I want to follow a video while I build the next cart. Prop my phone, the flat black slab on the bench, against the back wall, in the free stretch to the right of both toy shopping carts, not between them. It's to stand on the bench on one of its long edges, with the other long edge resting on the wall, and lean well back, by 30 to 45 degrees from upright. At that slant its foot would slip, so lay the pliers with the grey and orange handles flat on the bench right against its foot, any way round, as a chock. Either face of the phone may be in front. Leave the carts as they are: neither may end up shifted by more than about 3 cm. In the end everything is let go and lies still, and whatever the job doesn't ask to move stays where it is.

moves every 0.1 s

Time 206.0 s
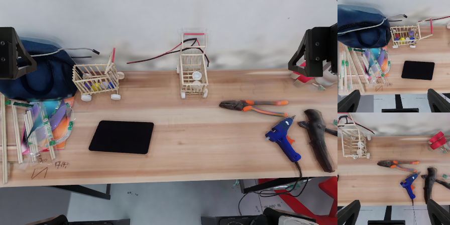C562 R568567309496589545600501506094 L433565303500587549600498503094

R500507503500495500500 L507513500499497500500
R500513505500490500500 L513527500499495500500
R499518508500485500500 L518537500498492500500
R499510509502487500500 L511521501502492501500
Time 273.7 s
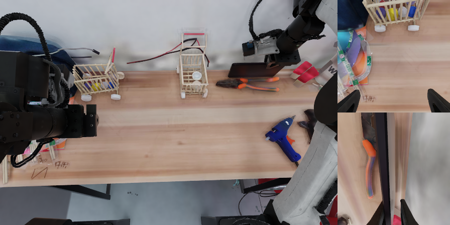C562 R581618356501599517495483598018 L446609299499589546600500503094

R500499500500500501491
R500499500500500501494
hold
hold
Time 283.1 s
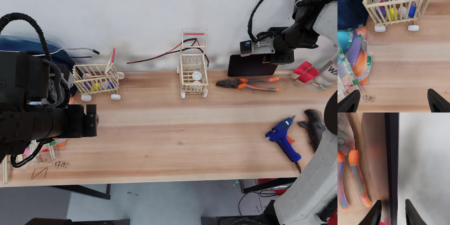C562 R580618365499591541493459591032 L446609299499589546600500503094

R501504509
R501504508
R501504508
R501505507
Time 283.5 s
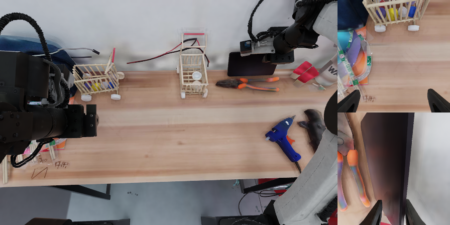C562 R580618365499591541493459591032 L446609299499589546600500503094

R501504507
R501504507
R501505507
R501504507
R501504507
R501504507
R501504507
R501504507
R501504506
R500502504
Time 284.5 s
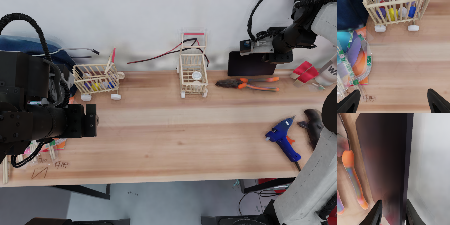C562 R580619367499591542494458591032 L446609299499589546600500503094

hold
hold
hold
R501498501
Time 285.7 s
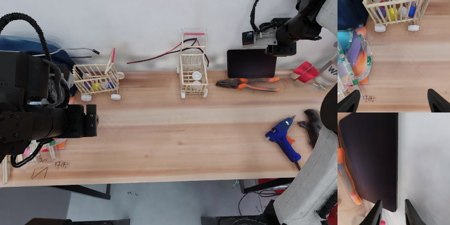C562 R580613370500590544495456590032 L446609299499589546600500503094

R499499493497499500500
R499501493497500500500
R499501493497500500500
R499501493497499500500
R499501493497500500500
R499501493497500500500
R499501493497500500500
R499501493497500500500
R499501493497500500500
R500500493
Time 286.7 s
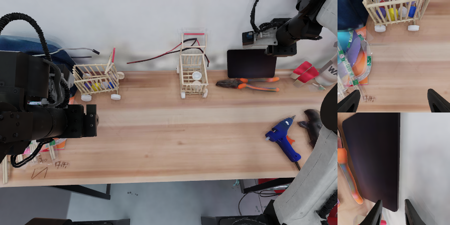C562 R580613369499590543495457590032 L446609299499589546600500503094

R500500495
R500499497
R500498498
R500498498
R501498499
R501498499
R501498499
R500497499
R500498499
R501497499
R501498499
R500490493
R500483486
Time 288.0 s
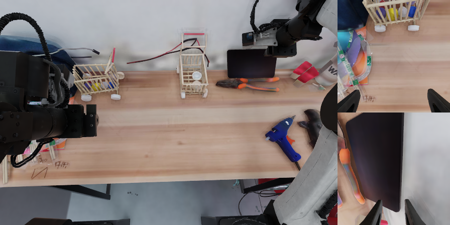C562 R580614368499591542495458591032 L446609299499589546600500503094

R498477473500500500513
R495470462501499500513
R495472467502499499507
R495471466503499499515
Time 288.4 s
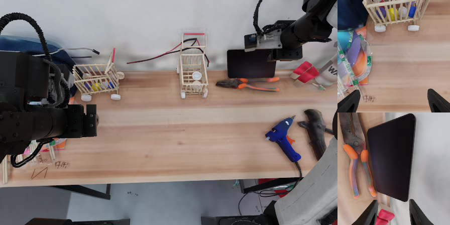C562 R579609360499592540495460591044 L446609299499589546600500503094

R495477466503499499515
R495484466501499500508
R496482470503499500510
R496482474503499499510
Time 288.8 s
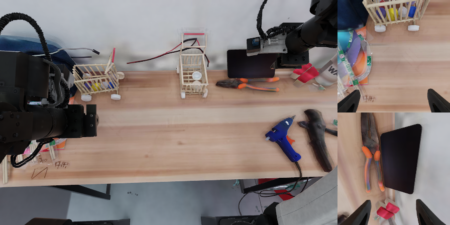C562 R577604351499591541495459591065 L446609299499589546600500503094

R496485474502499500505
R498486478
R498490482
R499492483
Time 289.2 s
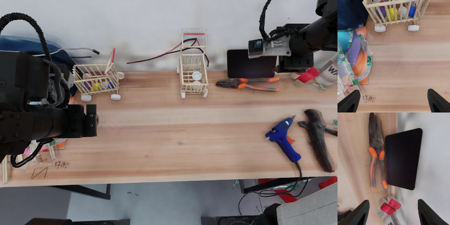C562 R576601347499590543495457590068 L446609299499589546600500503094

R499493483
R499493482
R498492482
R499492482
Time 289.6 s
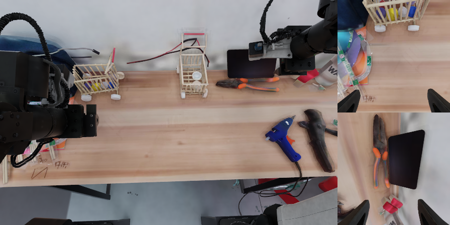C562 R575600344499590543495457590068 L446609299499589546600500503094

R499492483
R499494486
R500495489
R500496490
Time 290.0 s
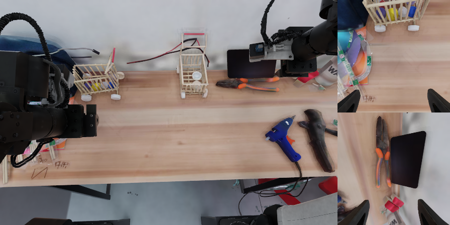C562 R575600342499591542495458590068 L446609299499589546600500503094

R500496490
R500496490
R500496491
R501496491
R501495491
R501496491
R500495491
R500495491
R500495491
R501495491
R501495491
R501495493
R501497494
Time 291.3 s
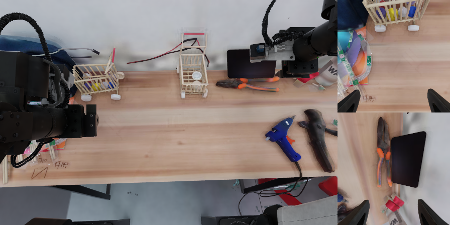C562 R575599341499590543495457590068 L446609299499589546600500503094

R501499495
R501499495
R501499495
R501498495
R501498495
R501498496
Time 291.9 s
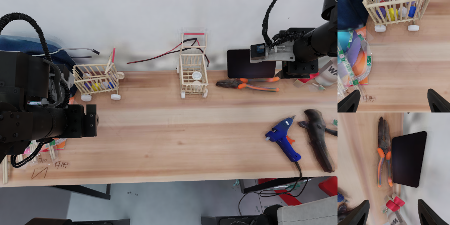C562 R575599341499591542496458590068 L446609299499589546600500503094

R500498496
R500498496
R500498496
R501497497
R501497497
R500497497
R501497497
R501497497
R501497497
R500497497
R500497497
R500498498
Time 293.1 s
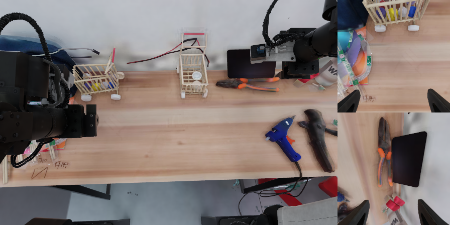C562 R575599341499590543495457590068 L446609299499589546600500503094

R500499498
R500499498
R500499498
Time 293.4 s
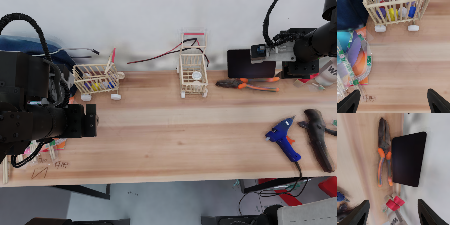C562 R575599341499590543495457590068 L446609299499589546600500503094

done
